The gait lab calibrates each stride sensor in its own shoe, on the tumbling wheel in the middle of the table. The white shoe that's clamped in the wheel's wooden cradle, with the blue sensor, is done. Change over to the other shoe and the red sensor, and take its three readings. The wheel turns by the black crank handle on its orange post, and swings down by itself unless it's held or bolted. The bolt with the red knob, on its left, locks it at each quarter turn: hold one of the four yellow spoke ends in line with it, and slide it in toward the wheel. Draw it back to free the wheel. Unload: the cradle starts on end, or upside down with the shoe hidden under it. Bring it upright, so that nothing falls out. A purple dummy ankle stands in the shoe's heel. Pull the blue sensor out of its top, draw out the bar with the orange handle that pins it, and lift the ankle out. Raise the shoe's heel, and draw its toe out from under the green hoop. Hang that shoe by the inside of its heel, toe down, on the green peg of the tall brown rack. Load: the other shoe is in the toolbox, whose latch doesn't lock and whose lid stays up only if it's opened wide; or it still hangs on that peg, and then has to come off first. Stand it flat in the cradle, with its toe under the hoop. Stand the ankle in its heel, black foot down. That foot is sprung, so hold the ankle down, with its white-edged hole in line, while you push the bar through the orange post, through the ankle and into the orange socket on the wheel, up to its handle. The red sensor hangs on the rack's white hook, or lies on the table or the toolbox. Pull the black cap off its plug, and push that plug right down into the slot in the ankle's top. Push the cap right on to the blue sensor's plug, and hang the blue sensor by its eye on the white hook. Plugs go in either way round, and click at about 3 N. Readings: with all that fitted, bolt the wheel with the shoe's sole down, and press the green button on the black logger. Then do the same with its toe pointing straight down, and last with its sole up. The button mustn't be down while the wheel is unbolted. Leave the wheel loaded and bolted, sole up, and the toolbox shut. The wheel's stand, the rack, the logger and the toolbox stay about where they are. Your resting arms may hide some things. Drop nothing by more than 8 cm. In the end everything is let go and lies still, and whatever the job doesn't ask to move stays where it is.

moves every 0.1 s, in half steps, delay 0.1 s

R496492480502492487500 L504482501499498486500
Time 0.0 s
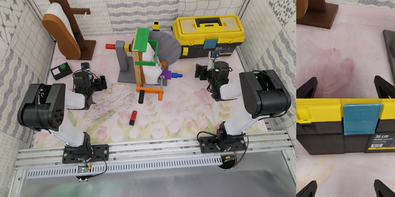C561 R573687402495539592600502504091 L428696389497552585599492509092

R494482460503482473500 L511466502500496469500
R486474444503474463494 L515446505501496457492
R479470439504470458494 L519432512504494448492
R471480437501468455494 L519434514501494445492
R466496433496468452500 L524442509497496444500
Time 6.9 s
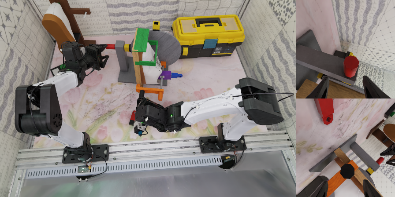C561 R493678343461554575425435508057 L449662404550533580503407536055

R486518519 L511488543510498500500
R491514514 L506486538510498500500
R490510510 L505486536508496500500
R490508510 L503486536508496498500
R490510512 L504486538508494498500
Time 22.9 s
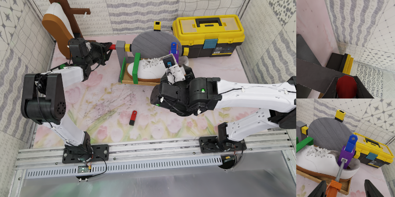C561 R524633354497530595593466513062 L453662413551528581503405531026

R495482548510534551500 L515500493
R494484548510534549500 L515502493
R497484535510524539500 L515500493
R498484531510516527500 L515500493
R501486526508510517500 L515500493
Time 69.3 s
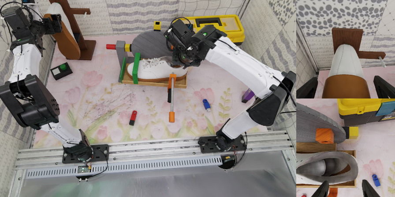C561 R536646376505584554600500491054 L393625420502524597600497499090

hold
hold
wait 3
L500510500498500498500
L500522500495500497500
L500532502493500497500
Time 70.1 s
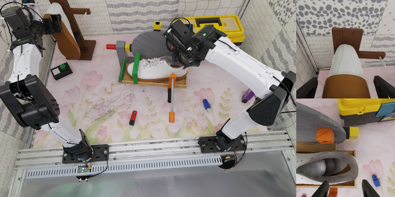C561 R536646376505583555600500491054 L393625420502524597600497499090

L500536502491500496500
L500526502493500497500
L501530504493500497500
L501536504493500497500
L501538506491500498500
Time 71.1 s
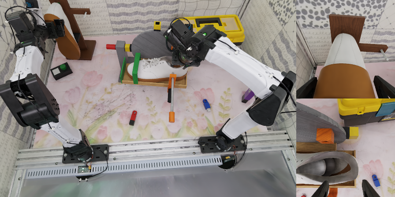C561 R536646376505584555600500491054 L394632419503529596600495498090

L497534505493500497500
L499530504493500497500
L497522505
L497516505
L497516505496500499460
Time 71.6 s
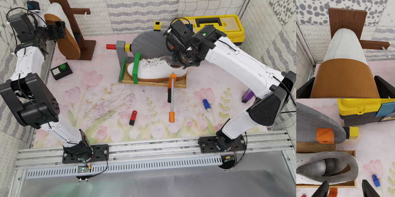C561 R536646376505584555600500491054 L394634420503530595600494499090

L497516505496500499460
L499514504496500499460
L499514504496500499460
L499514504496500499460
L499514504
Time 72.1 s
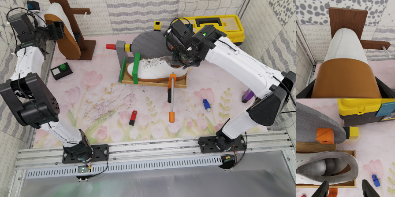C561 R536646376505584555600500491054 L394635420503530595600495499078

L499514504
L499512504
L499512504
L498512502
L498512502
L498512502
L498512502
L498512502
L498512502
R516516507500502500495 L498512502
R527530513502504500495 L498512502
R527532513 L498512502
R522526518 L498512502
R513514522507500507500 L498512502
R511516522507500507500 L498512502
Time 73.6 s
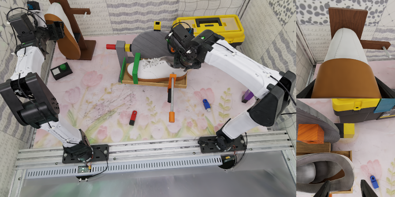C561 R539653377508584553599497489050 L394635420503530595600495499078

R508510517505500505500 L498512502
R503506516505500505500 L498512502
R503506516505500505500 L498512502
R505512515 L498512502
R507516515 L498512502
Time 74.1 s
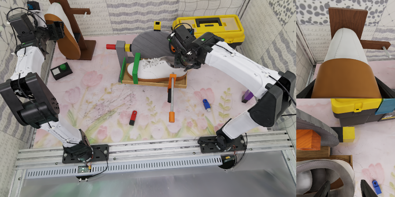C561 R539655380507583555599498489050 L394635420503530595600495499078

R505514515 L498512502
R505516515 L498512502
R504512511 L498512502
R504510507 L498512502
R503508505 L498512502
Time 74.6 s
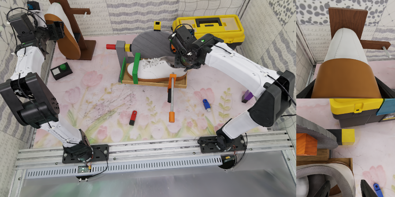C561 R540657382507583555599499489050 L394635420503530595600495499078

R505508503 L498512502
R505508503 L498512502
R505508503 L498512502
R505504503 L498512502
L498512502
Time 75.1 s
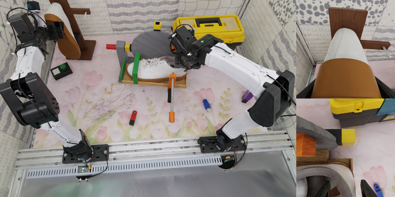C561 R540658382507583555599499489050 L394635420503530595600495499078

L498512502
L498512502
R500498500500500500460 L498494502498500500490
R502500500500500500460 L500476502500500500490
R502498498500500500471 L500458502502500502490
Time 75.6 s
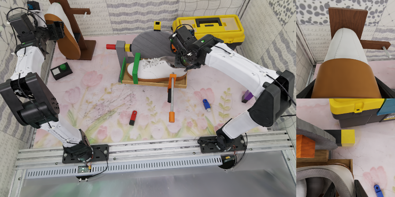C561 R540658383506583556599500489025 L394635420503531595600495498078

R501500496498496498482 L500442500507500503490
R501500494498496498483 L500426498511500504490
R501500494498496498483 L502410498515500505490
R493478495497496486490 L502410498518500507490
R487456497497498474490 L500412498520500508490
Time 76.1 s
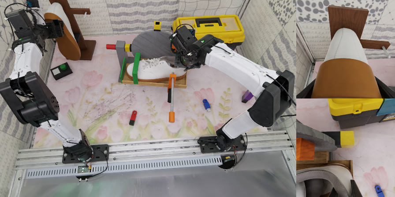C561 R540658383507583556599500488018 L394634420504535593600493498078

R482432502497498464490 L500414500522500510490
R483422497498500462490 L500414500522500510490
R493444493501502473490 L498418478522500508490
R502466489501504485490 L497420456522500508490
R510482488501506494490 L499426435520500508490
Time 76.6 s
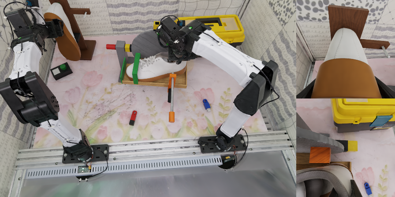C561 R536649385520581555598482491018 L394634420505536593600492498078

R508484490501504496490 L499430416518500509490
R507484493 L497434413518500509490
R505484493 L497440417516502507490
R503486495 L501446424516502507490
R499490496 L503450432516502507490
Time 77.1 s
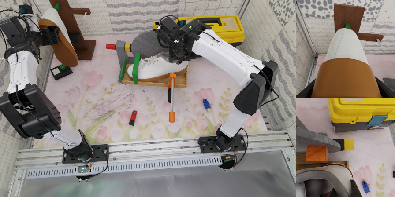C561 R537648384523581554597480489018 L393632407504536593600491499078

R496496499 L502454440514502507490
R496498501 L502452459514502509490
R494500501 L505448466516504509490
R494500501 L508444468518504511490
R494500501 L509442465518504511490
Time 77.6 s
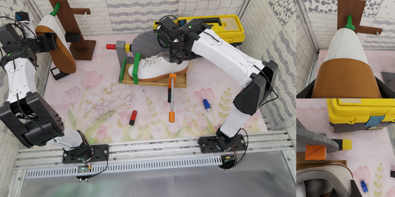C561 R538647384524580555597479489018 L392634399503538592600490500078

R496500501 L507440466518504511490
R496500501 L508440468520504510490
R496500501 L508442470520504510490
R496500501 L508446470518504509490
R496500501 L510444478518504511490
